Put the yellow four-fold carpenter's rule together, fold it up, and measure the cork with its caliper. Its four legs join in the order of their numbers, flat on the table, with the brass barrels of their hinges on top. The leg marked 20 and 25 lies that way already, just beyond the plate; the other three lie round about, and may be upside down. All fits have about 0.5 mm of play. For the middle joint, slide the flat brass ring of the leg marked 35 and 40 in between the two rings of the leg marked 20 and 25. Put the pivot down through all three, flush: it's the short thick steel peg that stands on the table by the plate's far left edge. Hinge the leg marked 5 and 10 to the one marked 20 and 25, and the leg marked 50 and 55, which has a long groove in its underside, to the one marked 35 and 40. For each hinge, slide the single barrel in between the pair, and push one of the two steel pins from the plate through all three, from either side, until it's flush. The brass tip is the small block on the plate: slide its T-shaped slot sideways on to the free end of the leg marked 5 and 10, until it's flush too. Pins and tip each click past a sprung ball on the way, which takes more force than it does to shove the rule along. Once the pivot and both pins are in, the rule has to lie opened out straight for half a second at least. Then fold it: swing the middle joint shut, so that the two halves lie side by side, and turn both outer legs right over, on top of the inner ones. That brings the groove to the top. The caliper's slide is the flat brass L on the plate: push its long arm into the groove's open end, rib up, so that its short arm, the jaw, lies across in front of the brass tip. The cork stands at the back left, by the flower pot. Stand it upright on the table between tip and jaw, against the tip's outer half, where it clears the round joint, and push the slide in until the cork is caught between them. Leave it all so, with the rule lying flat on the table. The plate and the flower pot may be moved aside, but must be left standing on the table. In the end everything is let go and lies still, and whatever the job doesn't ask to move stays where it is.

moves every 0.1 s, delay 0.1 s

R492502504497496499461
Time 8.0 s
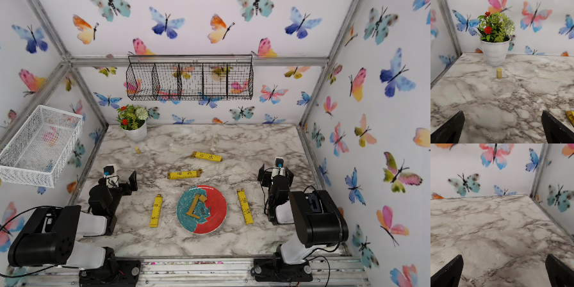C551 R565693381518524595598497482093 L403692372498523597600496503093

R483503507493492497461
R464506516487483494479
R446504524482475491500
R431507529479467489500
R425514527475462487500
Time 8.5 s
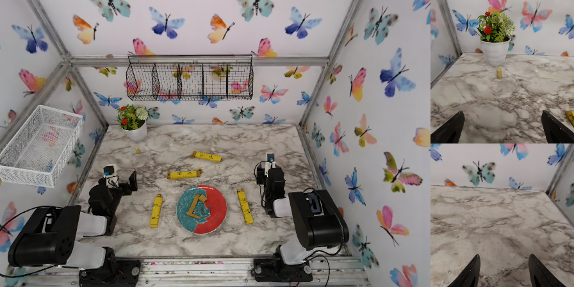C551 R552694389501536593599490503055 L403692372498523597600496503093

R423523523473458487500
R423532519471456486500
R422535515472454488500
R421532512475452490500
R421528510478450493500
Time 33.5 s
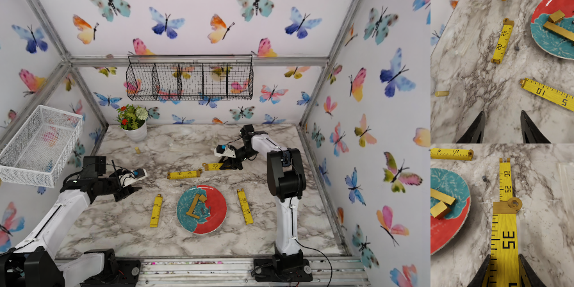C551 R508705388426567493493502600030 L424686357539580546550523417043

R504535504501497497500 L472519497463449501500
R501521503502498498500 L478516495471458502500
R501513502502498499500 L482513493477466502500
R502512501 L489510490485478501500
R502512499 L494507490490487501500
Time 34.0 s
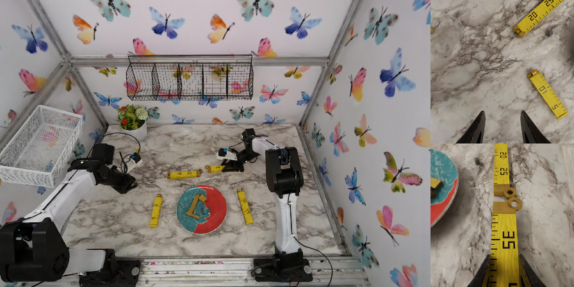C551 R508711389427567493492501600030 L416691359519593533585502447043

R501512499 L498505491493494501500
R501512498 L500504493495497500500
R501511499 L501503494496499500500
R502507499 L501503494496500500500
R501503500 L501502495497500500500
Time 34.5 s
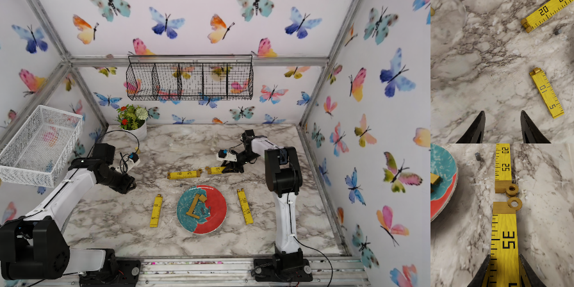C551 R508714389427568491490502599030 L415691357517594530587500451043

L501501497
hold
hold
hold
hold
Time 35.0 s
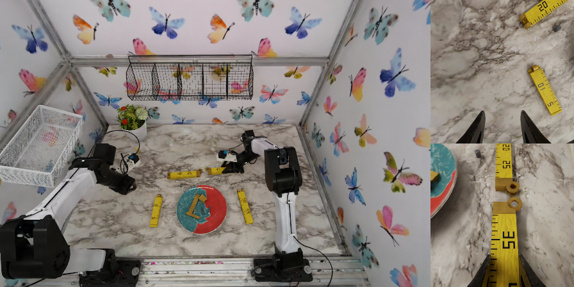C551 R508714389427568492490502599030 L415692356517595528587499451043

R498502500
R496504500
R494506500
R493508499
R492508497
R494507496
R496506496
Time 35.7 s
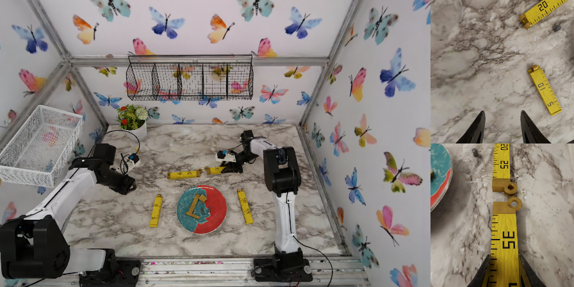C551 R507715390427568493489499599030 L415692356517595528587499451043

R498505495497501499500
R499505495497501499500
R499505495497501499500
R498505495497501500500
R498505495497501500500
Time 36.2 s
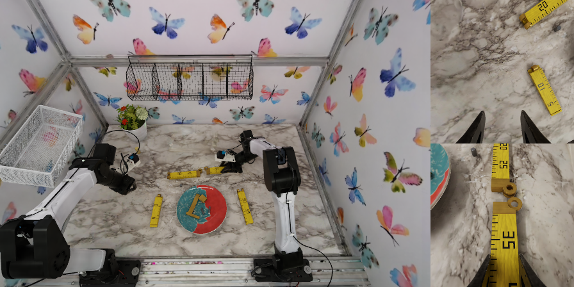C551 R507715390428569493490499599030 L415692356517595528587499451043

R499503496
R499501498
hold
hold
hold
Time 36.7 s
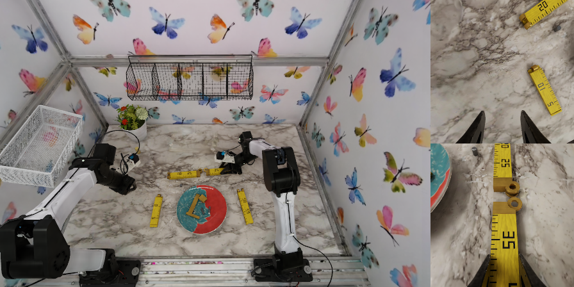C551 R506716389428569492490501600030 L415692356517595528587499451043

R500500499500500500517
R500500499500500500517
R500500500500500500511
hold
hold
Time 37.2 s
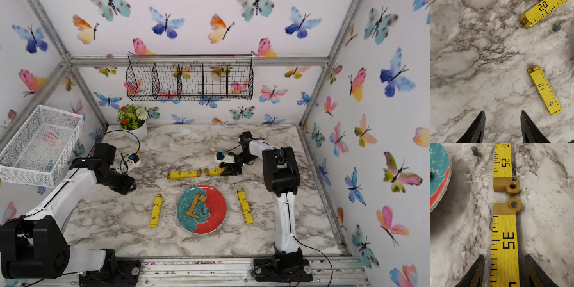C551 R506716389428569492490501600046 L415692356517595528587499451043

hold
R504496500501500490500
R508493500501500481500
R522488502502500470500
R534480506503501464500
R553479507503502471500
R567480506502502480500
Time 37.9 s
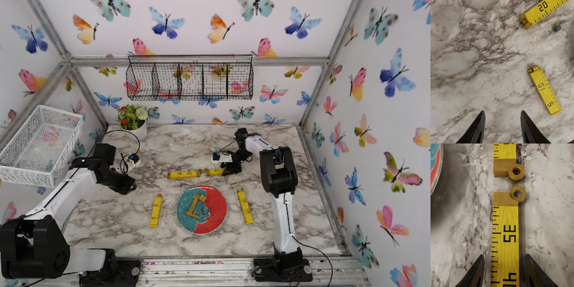C551 R511716390449585491490504599046 L415692356517594528587499451043

R570485503502501489494
R571488506503500493494
R547495504504498495488
R524502501504496496488
R504504499504495497488
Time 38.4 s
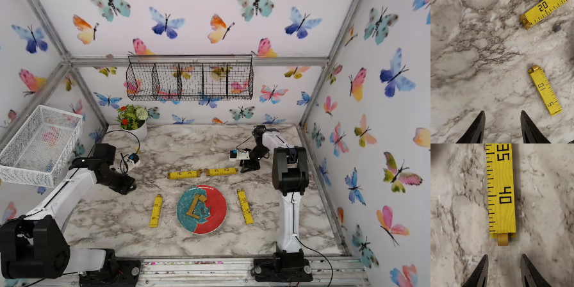C551 R532716392455589493495505600031 L415692356517594528587499451043

R495506498503495497488
R492503499503496497488
R491500501503497498488
R492500500502499498490
R493499500502500498493
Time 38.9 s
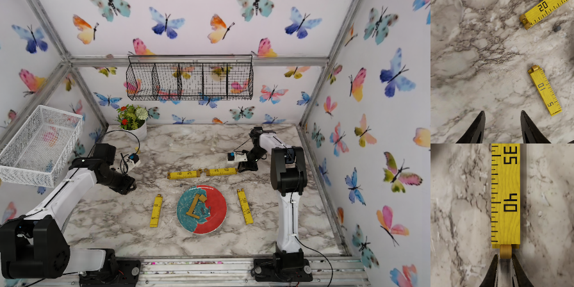C551 R528718391455589493491504600012 L415692357517594528587499451043

R491499500
R488499499
R485499499
R485499498501499497504
R488499497
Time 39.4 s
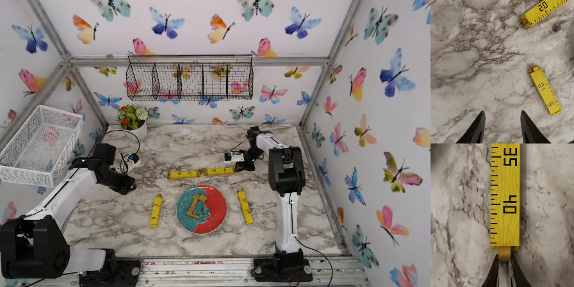C551 R524718391455589494491503600012 L415692357517594528587499451043

R491499497
R496499498
hold
hold
hold
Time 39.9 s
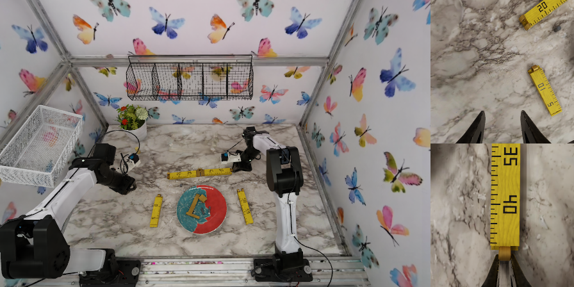C551 R522718391456590493491503600012 L415692357517594528587499451043

hold
hold
hold
R503499500
R503499500
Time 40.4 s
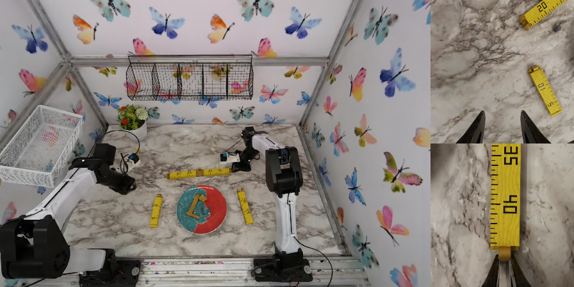C551 R521718390457590494491503600012 L415692357517594528587499451043

R503499500
R503499500500500500539 L507503502500500500494
R503499500500500500539 L514505505500500500494
R501498500500500501524 L530511510500500500490
R500497501 L541516515500499500493
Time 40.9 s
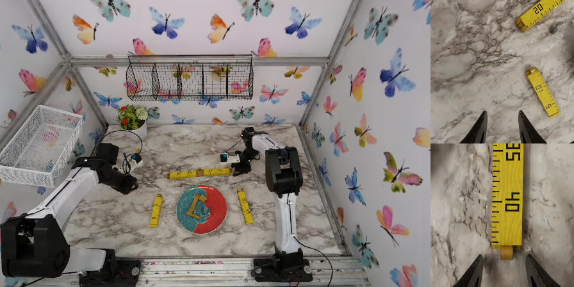C551 R522718390458591493491503600049 L420693358518594527586499449035

R500497501 L551520520
R500497502 L555520524503496500500
R500497501 L556519528504495499500
R499497501 L557517531505494499500
R500496501 L554516531505493499500
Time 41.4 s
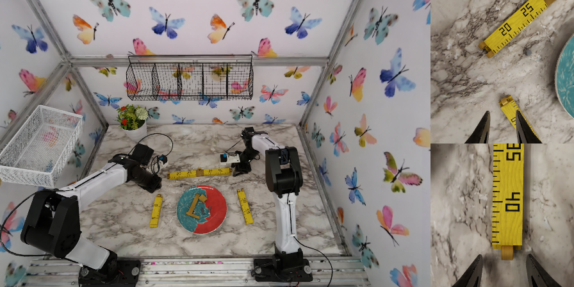C551 R522718390458591493491503600050 L444702364519595525583497445031

R501494501 L551516529505493499500
R503488501500500508500 L538512522504494499500
R506482502499500513500 L526509518504494499500
R507475504499500521500 L511504512503495500500
R506469504500500526500 L503501508502496501500
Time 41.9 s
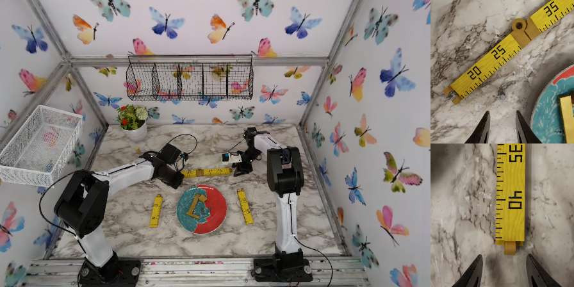C551 R524716389451587491492505600050 L461708371520594528585498447031

R501469504501499524500 L498501505502496501500
R496473501500498521500 L497501503501497501500
R493478501500498514500 L497502502
R493484501500498509500 L496503501
R494491500500499506500 L497503501
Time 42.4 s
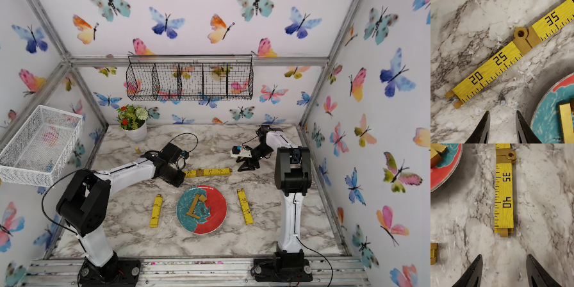C551 R526708391434575492492503600050 L461707372519593530586499449031

R496495500500499504500 L498503500
R496497501500499503500 L499503500
R497497501 L499502499
R497498501 L499502499
R498499502
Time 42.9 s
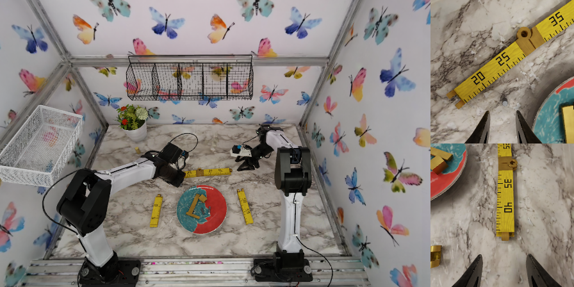C551 R525706391433573492491503600050 L460708373518593530586499450031

hold
hold
R500503500
R500504499
R500504499
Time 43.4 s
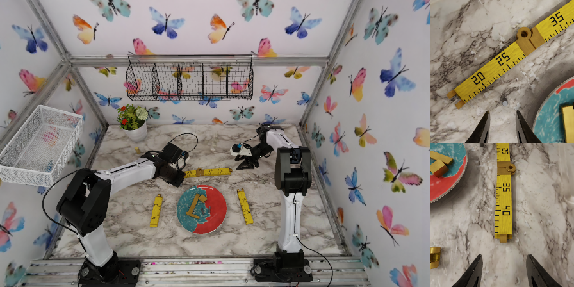C551 R525706391432572492490502600050 L460708373518593530586499450031

R500504499
R500504499
R500504499
R500503499
R501502500
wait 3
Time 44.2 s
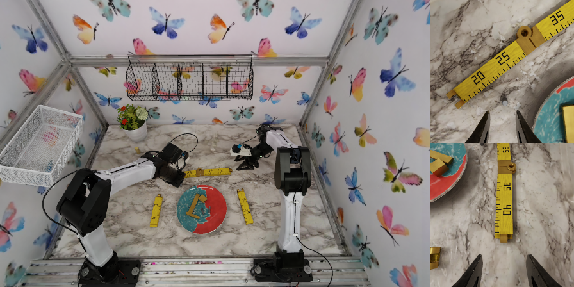C551 R525706391432572491490503600050 L460708372518594530586499450031

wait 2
L501508499
L502514499
L502518499
L503515500
L504510502
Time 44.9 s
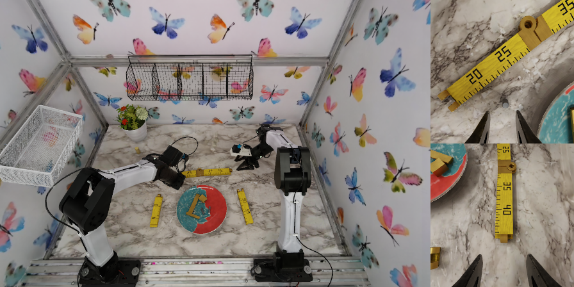C551 R525706391432572491490503600050 L460713371517594529586499450031

L504507503
L503507502
L503508501
L502508501
L503506502
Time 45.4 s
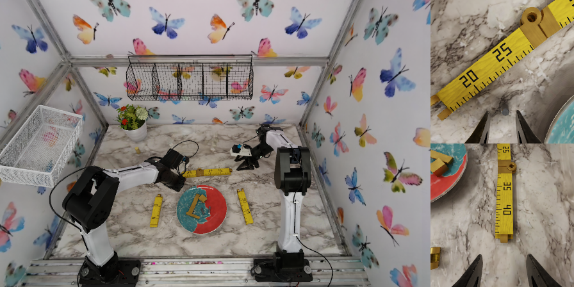C551 R525706391432572491490503600050 L460717372518594529586499449031

L503503502
L502501501
L502500501
hold
hold
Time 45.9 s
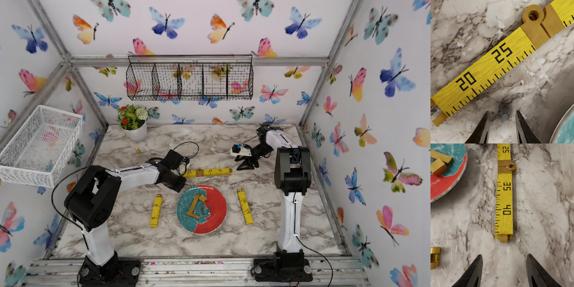C551 R525706391432572491490503600050 L460718372518594530586499449031

hold
hold
hold
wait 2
L500499500500501500494
L500499500500501500494
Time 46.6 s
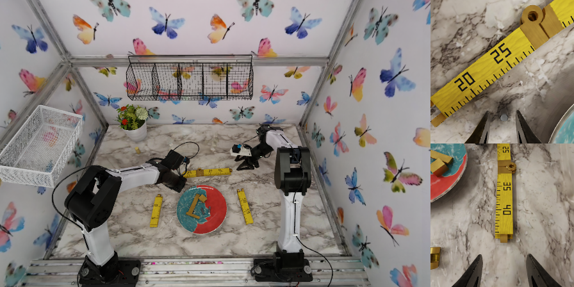C551 R525706391432572491490503600050 L461718372518594530586499450029

L500499500500501500488
L500499500500501500488
L500499500500501500489
L500499500500501500492
L500499500500501500493
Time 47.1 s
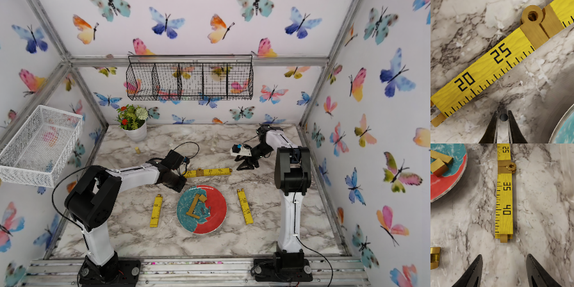C551 R525706391432572491490503600050 L461718372518594530586499450009

L500499500500501500495
L500500500500500500495
L500499500500500500495
L500499500500500500504
L500495500
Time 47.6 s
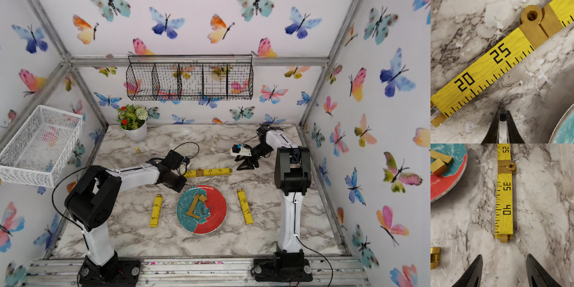C551 R525706391432572491490503600050 L461718372518594530586499449009

L500491500
L500481501
L501471501
L507462508
L513455513
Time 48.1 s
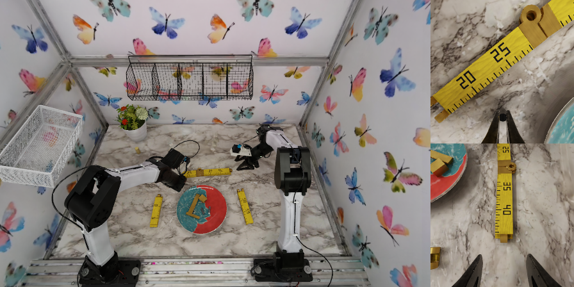C551 R525706391432572491490503600050 L461714372517594528586500449009

L525459523502501499500
L534468529501503499500
L537491531498504501500
L534511528495504503500
L526522520495503504500
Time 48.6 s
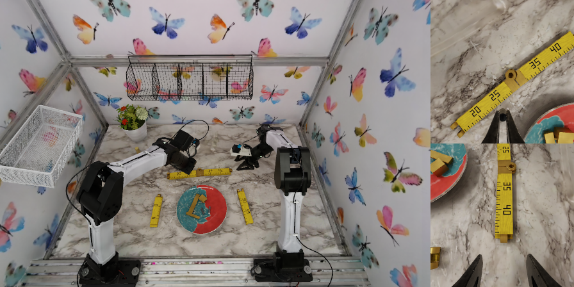C551 R525706391432572491490503600050 L475702388521592533584500446009

L522522516496502503500
L516516510498501502500
L513510508
L507505504
L504501502
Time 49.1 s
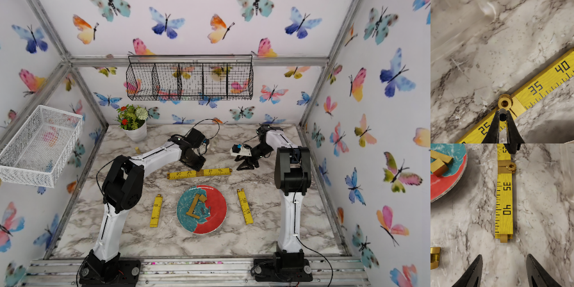C551 R525706391432572491490503600050 L481710392520594529583500444009

L502499501
L502499501
L502500501
hold
hold
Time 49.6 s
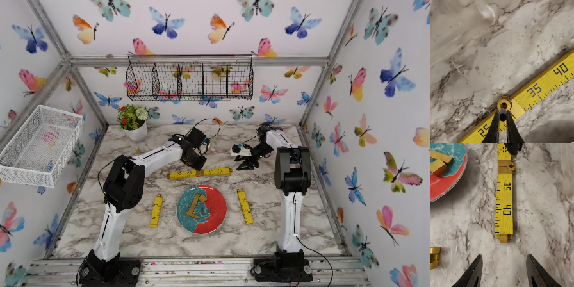C551 R525706391432572491490503600050 L482709393520593529583500444009

hold
hold
hold
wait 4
R491500499500501496500 L490496500500499499500
R482500498501501491500 L481492500500498499500
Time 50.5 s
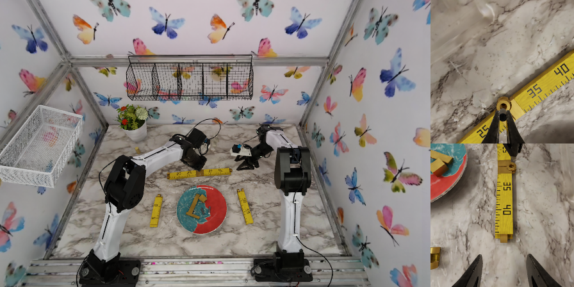C551 R525707391432573491491503600050 L482710393519594529583500444009

R463501496502502482500 L461484499500495500500
R448498495503502475500 L445473499500493499500
R452494497504503475500 L446463502503493498500
R465489502506506478500 L456461503504495497500
R488487510506508486500 L477473499503499497500
